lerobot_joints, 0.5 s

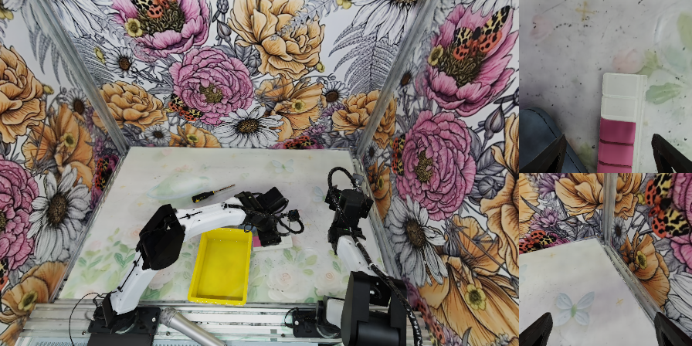R joints -9 72 31 21 14 3, 375 -407 187, 86 -38 -33, -39 -92 4, 93. L joints -56 132 108 -46 6 22, 281 -147 59, 11 -35 -93, -98 -21 -4, 83. Camera -129 -93 895, 64 0 -77, 2 -100 1
{"right_j1.pos": -9.2, "right_j2.pos": 72.1, "right_j3.pos": 31.3, "right_j4.pos": 20.8, "right_j5.pos": 13.8, "right_j6.pos": 2.9, "right_grip.pos": 100, "left_j1.pos": -56.0, "left_j2.pos": 131.8, "left_j3.pos": 107.9, "left_j4.pos": -45.6, "left_j5.pos": 6.1, "left_j6.pos": 21.7, "left_grip.pos": 89}

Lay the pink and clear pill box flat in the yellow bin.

{"right_j1.pos": -9.5, "right_j2.pos": 71.5, "right_j3.pos": 32.1, "right_j4.pos": 21.2, "right_j5.pos": 13.4, "right_j6.pos": 3.1, "right_grip.pos": 100, "left_j1.pos": -56.5, "left_j2.pos": 134.9, "left_j3.pos": 112.6, "left_j4.pos": -50.4, "left_j5.pos": 9.0, "left_j6.pos": 24.3, "left_grip.pos": 88}
